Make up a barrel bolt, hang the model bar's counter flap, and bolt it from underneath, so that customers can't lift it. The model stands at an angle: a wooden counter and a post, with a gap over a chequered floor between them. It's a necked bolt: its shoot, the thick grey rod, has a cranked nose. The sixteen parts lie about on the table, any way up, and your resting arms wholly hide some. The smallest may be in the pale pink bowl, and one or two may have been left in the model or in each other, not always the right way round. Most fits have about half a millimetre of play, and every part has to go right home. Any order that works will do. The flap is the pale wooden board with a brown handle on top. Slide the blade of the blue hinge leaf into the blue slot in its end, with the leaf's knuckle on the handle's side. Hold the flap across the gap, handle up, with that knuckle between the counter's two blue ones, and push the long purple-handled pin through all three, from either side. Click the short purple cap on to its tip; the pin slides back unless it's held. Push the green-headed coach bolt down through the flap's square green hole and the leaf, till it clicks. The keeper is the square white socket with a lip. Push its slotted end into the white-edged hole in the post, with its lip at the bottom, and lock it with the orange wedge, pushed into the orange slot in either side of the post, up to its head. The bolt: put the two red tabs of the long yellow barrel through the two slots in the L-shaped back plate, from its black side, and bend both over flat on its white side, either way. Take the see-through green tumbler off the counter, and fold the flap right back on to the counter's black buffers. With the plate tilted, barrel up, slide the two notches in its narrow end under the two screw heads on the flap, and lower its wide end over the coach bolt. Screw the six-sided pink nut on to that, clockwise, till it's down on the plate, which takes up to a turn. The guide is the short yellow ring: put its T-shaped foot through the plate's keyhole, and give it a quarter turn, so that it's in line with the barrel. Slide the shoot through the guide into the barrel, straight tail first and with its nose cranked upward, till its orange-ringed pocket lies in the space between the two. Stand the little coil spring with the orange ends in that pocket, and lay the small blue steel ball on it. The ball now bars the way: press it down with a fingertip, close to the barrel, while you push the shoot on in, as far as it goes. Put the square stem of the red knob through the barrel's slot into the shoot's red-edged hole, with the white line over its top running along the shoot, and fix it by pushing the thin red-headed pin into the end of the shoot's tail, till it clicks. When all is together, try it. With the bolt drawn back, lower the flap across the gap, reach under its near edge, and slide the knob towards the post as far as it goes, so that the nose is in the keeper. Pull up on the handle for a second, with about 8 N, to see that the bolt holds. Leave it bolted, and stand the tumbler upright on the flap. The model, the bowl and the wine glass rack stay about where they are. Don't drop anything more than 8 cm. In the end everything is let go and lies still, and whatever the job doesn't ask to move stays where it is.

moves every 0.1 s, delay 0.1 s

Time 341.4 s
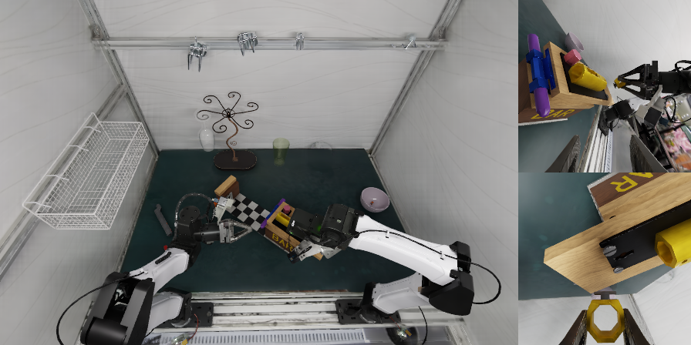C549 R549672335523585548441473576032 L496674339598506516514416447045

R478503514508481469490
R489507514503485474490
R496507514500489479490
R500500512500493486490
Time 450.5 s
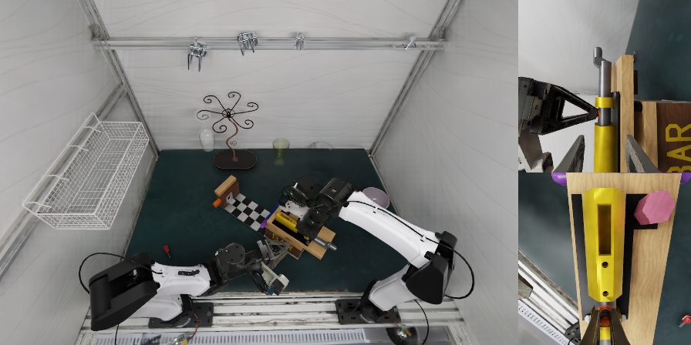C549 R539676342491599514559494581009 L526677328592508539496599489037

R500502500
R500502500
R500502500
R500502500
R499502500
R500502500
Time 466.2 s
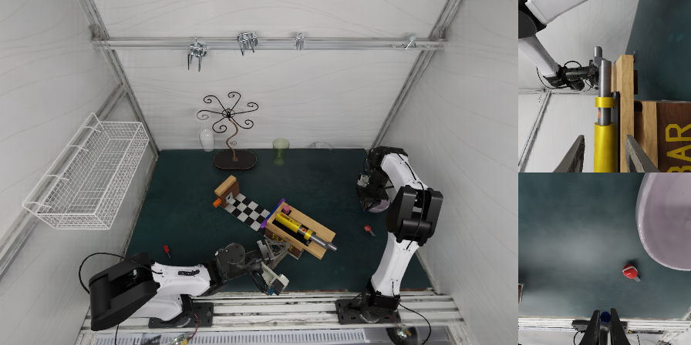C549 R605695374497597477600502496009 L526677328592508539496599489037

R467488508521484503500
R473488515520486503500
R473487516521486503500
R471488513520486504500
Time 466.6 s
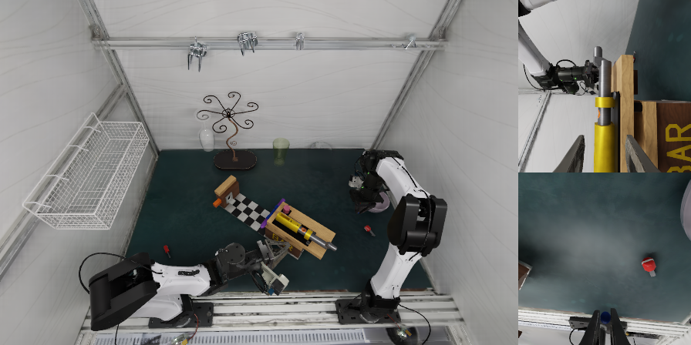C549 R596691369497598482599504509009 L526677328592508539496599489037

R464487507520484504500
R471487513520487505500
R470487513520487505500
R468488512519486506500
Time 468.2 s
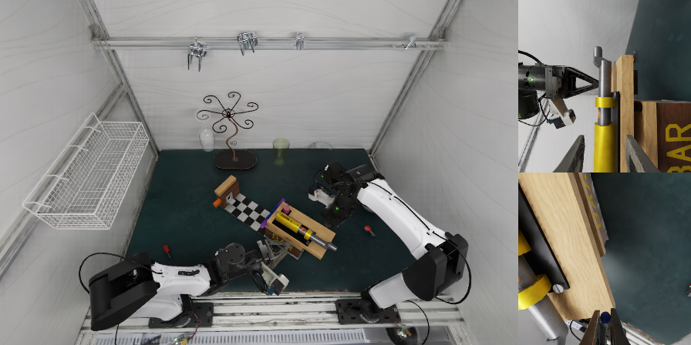C549 R560677348493600500578505563009 L526677328592508539496599489037

R453482503516487510500
R460482507516490511500
R464481511516493511500
R466481513516494512500
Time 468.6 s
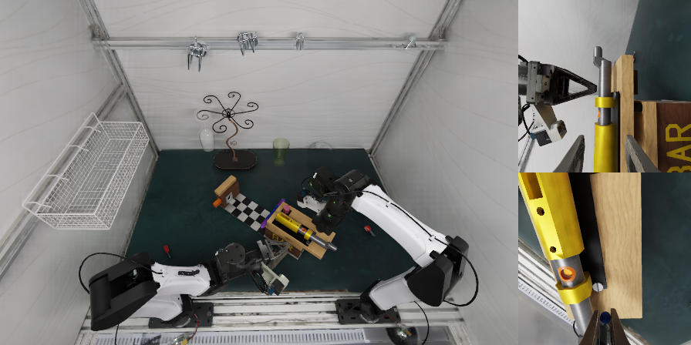C549 R552675342492600501568505573009 L526677328592508539496599489037

R465481513516494512500
R467482514515495512500
R469483516515496512500
R471483518515497512500
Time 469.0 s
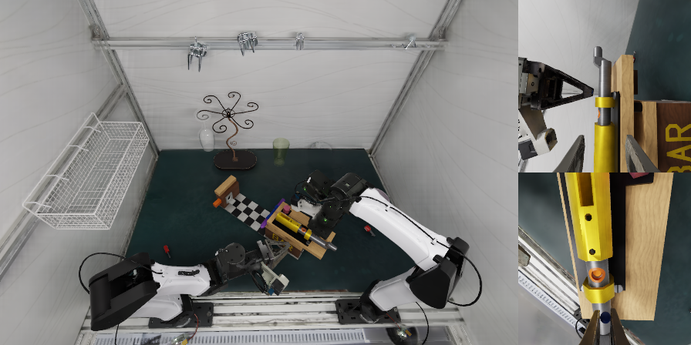C549 R547674339490600503563504578009 L526677328592508539496599489037

R472484518514497512500
R474487520514498512500
R474491520514498512500
R475494520513499512500
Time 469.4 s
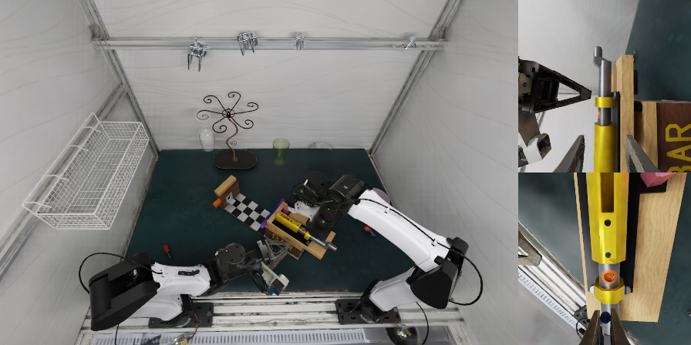C549 R545673337490599504560503580009 L526677328592508539496599489037

R476495520513499513500
R478495520512500512500
R478493520512500512500
R478492521512500512500
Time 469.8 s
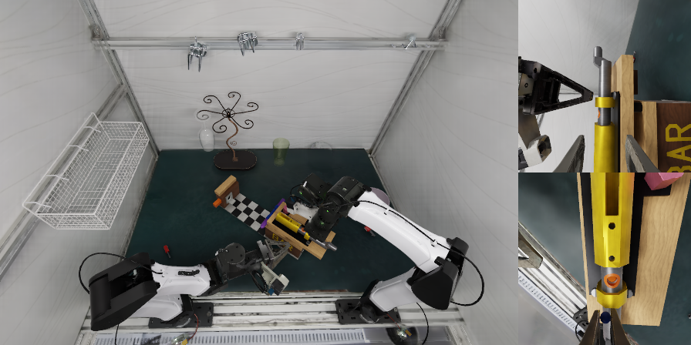C549 R544674337490599505559503580009 L526677328592508539496599489037

R478492520512500512500
R479492520512500512500
R480492519511500511500
R481493518510500509500
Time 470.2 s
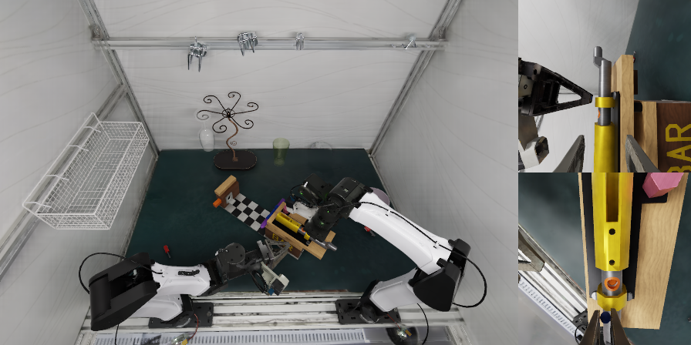C549 R543673338487599507559502581009 L526677328592508539496599489037

R483495517508500508500
R486497514506500506500
R490497511505500505500
R493498508503500503500
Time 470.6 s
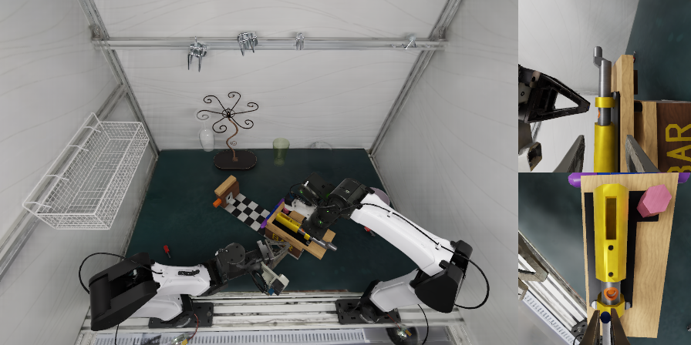C549 R540672340482598512559501581009 L526677328592508539496599489037

R496499505
R498499503
hold
hold
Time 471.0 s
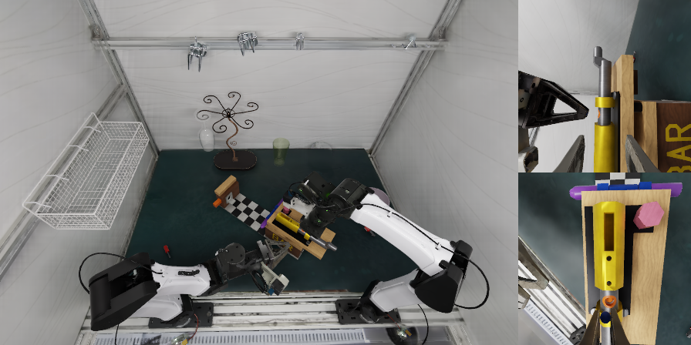C549 R539672342480597514559500581009 L526677328592508539496599489037

hold
R501503501
R501506502501500499500
R501506502
R501508502
R502508502501500499500
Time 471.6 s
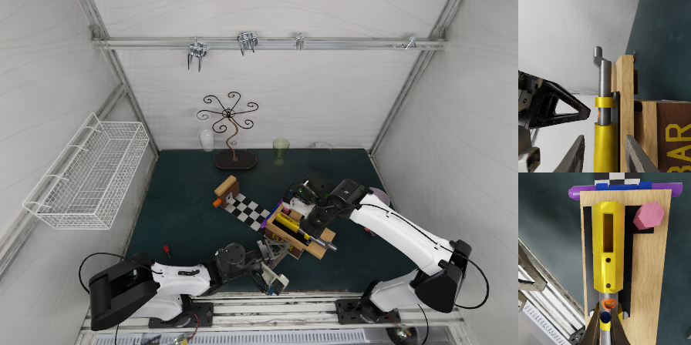C549 R538673342480597515559500581009 L526677328592508539496599489037

R502508501
R502507501
R501504501
R501502500
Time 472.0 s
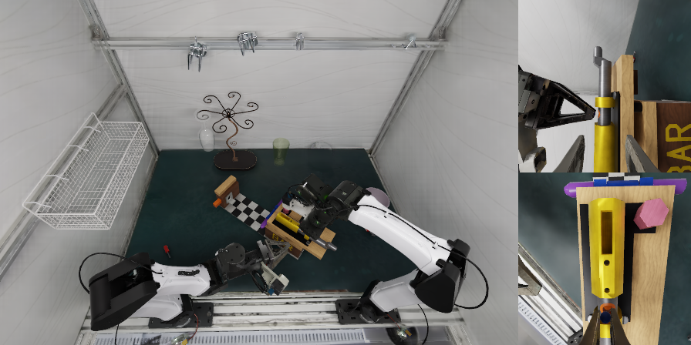C549 R538675342480597515559500581009 L526677328592508539496599489037

hold
R502501499
R502501500
R502501499
R502501499
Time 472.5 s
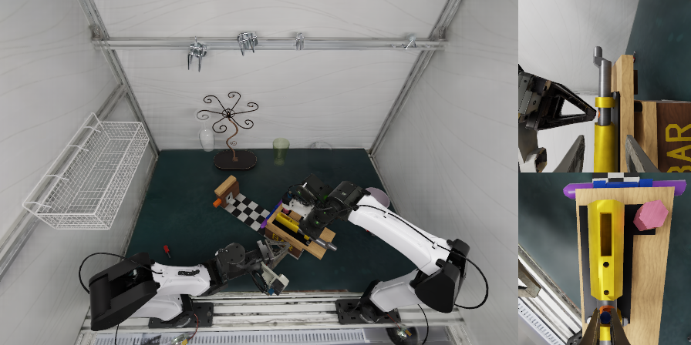C549 R538675342480597515559499581009 L526677328592508539496599489037

hold
hold
hold
hold
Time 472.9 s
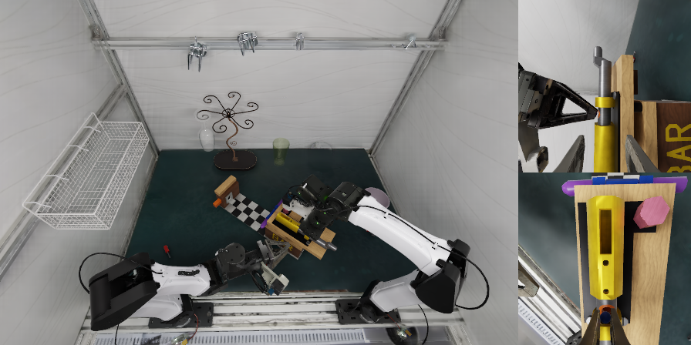C549 R539676342481597515559499581009 L526677328592508539496599489037

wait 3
R500501501
R500501502
R500502502
R500502502
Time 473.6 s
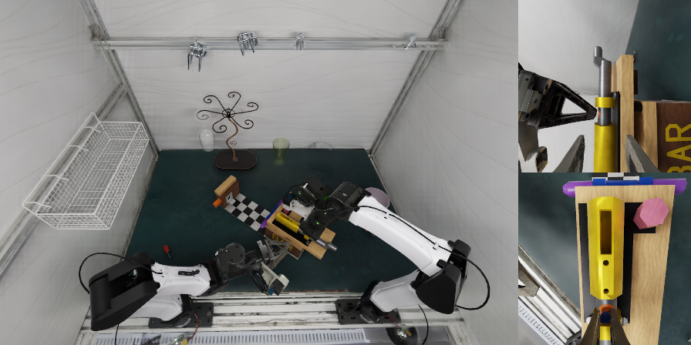C549 R539675342480597516559499581009 L526677328592508539496599489037

R500502501
R501502501
R501502501
R501502501
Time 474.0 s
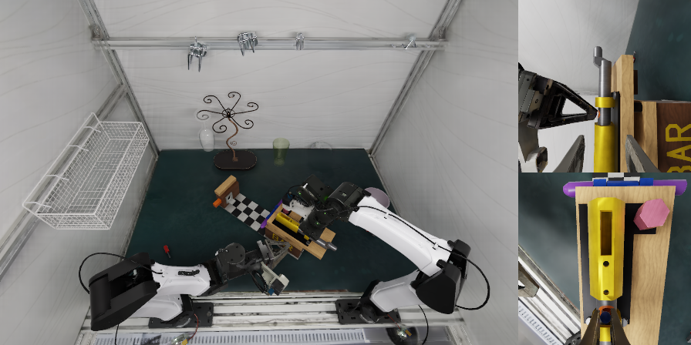C549 R539676342480597516559499581009 L526677328592508539496599489037

hold
hold
hold
hold
R500501500500500500514
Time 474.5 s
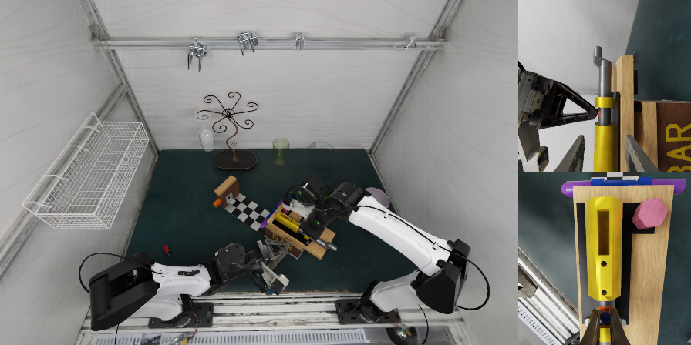C549 R539676343480597516559499581009 L526677328592508539496599489037

hold
R500500500500500500496
R500500500500500500494
hold
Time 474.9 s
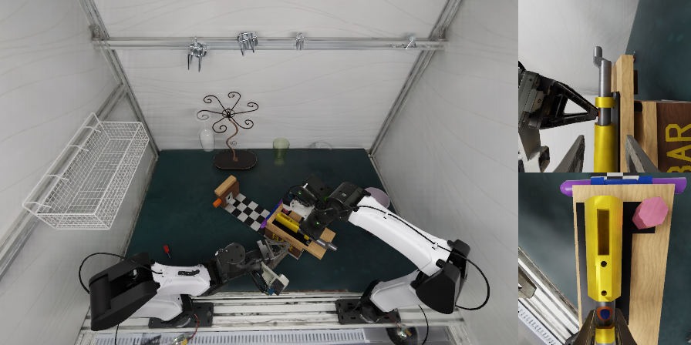C549 R539676343480597516559499581015 L526677328592508539496599489037

hold
hold
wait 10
L502500502486498499500
R501500499 L504499505472495499500
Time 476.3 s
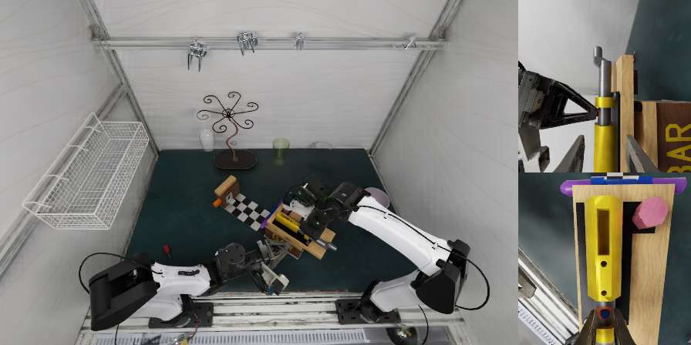C549 R539676343480597516559499581016 L526677328592509539496599488037

R503492497 L505497507460493498463
R506483495501500501500 L506496507455490497463
R517475486509499505515 L504505506451488498485
R526468477517497509515 L502512506449487500500
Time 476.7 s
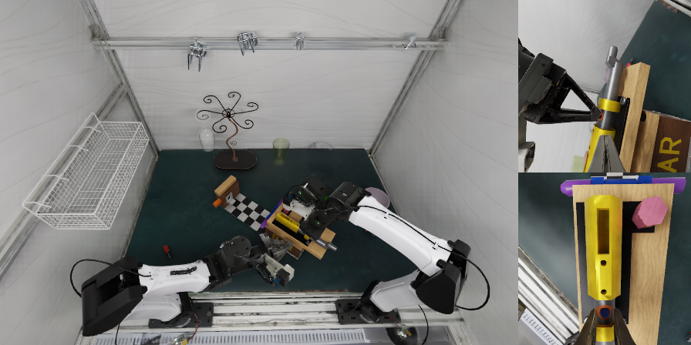C549 R539675342480597516559499581019 L528674330590516540503590457000

R540476466526496514508 L501512505448485500500
R546488462532495516500 L501508504449484499500
R544508463535495516500 L501507505450481499500
R539516469536495517500 L501509505450479500500
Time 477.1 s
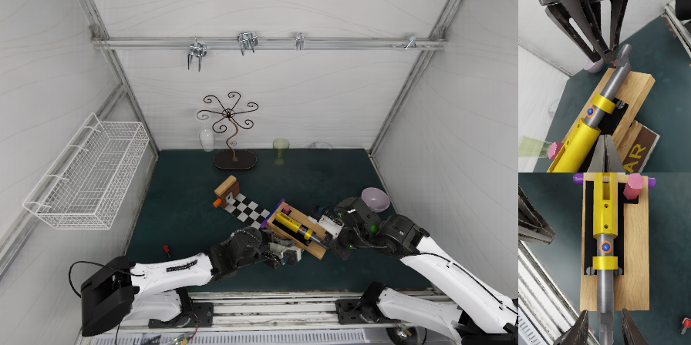C549 R555670330465585539558487581030 L530674332586532540514561422000

R521510486525497512500 L501512505451477501500
R506499500514500506500 L500513505451476501500
R495491508506500502500 L499512504453474501500
R493493507504500501500 L499511504454473501500
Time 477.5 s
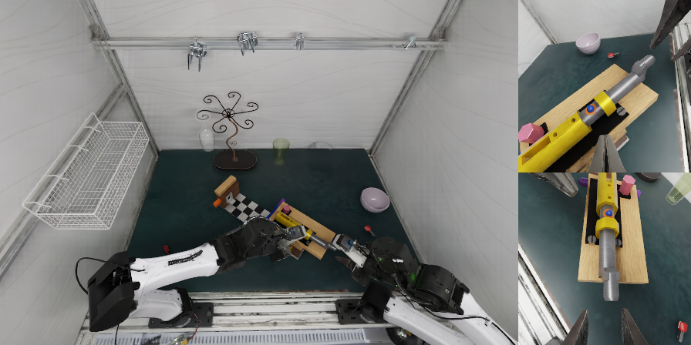C549 R564675322453569556557475578030 L531674334579547539533520408000

R495493506503500502500 L498509504456471501500
R496494505503500502500 L498509504457469501500
R496495503 L497509504458467502500
R497497502 L497508504459466502500
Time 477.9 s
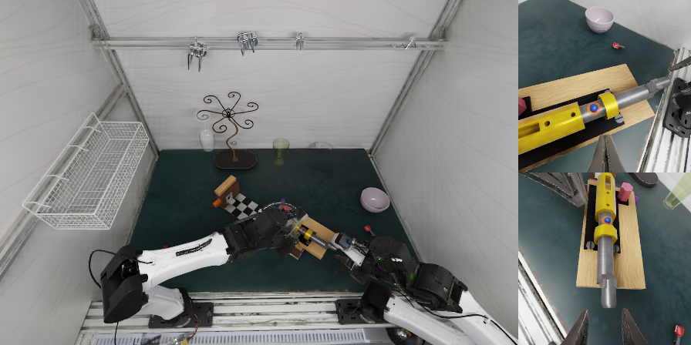C549 R563673323453567558557473578030 L533674335571561536557482420000

L496508504461464503500
L495508503462463503500
L494508503463462504500
L494508503464461505500
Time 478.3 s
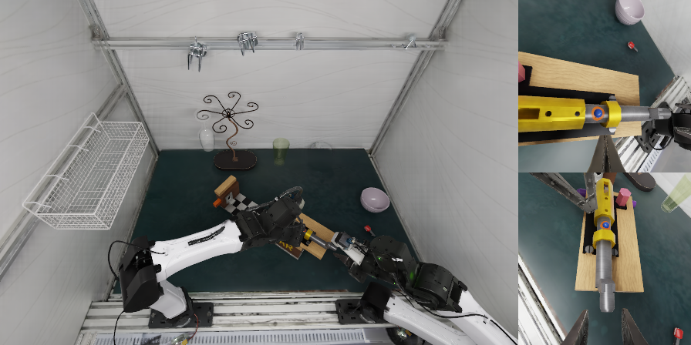C549 R562673324452566558557473577030 L536673337561572533577456454000

L493508503466460506500
L492508502468458507500
L490509501469457507500
L490509501470456508500
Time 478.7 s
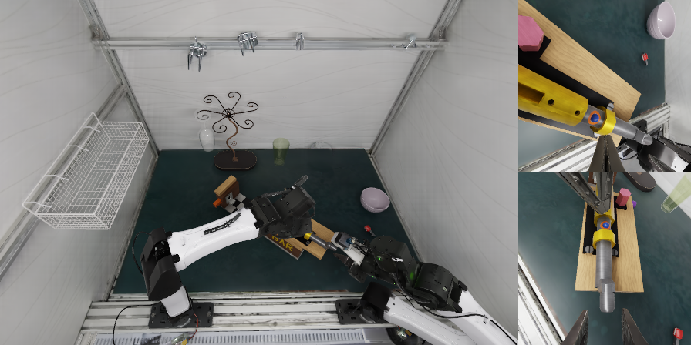C549 R562673324452566558557473577030 L539672338550582528585448501000

L489509501472455509500
L489509501473454510500
L487509500475453511500
L486510500476453513500
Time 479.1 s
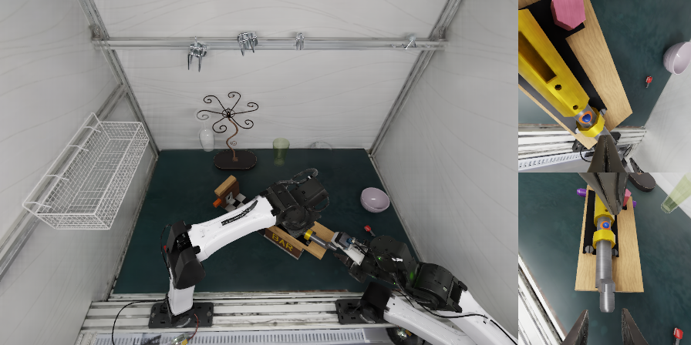C549 R562673324452566558557473577030 L542670341538589524575455548000

L483511497482466512500
L480513494488479511500
L477514491492489511500
L481510494495494509500
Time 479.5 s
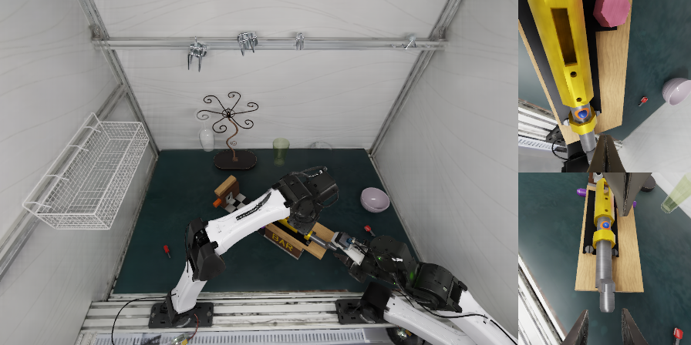C549 R562673324452566558557473577030 L543670342529594520557466575000

L485509496497496508500
L487508497498498507500
L490506497499499506500
L493505498499500504500
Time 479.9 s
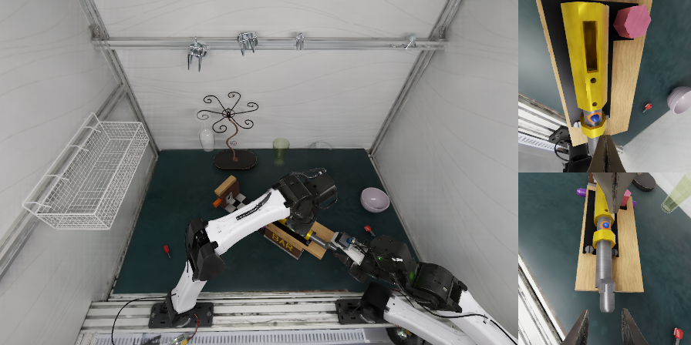C549 R562673324452566558557473577030 L540671341524595519555471578000

L496504499499500503500
L499503500
L500503500
hold
